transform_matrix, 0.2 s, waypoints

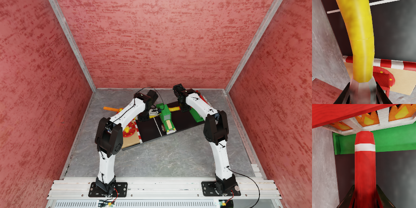R 501 -164 85, 39 -26 -88, -91 -26 -32, 28. L 389 142 122, 27 21 -94, -93 -21 -31, 35. Camera -119 58 886, 63 -1 -78, -1 -100 1
right matrix: 0.150 -0.909 0.388 0.501 -0.929 -0.264 -0.260 -0.164 0.339 -0.322 -0.884 0.085; gripper: 0.028
left matrix: 0.264 -0.926 0.269 0.389 -0.955 -0.212 0.208 0.142 -0.135 -0.311 -0.941 0.122; gripper: 0.035

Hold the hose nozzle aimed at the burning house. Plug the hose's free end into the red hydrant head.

right matrix: 0.150 -0.910 0.387 0.501 -0.929 -0.264 -0.260 -0.164 0.339 -0.321 -0.885 0.085; gripper: 0.000
left matrix: 0.269 -0.919 0.287 0.387 -0.956 -0.217 0.198 0.145 -0.120 -0.328 -0.937 0.137; gripper: 0.000
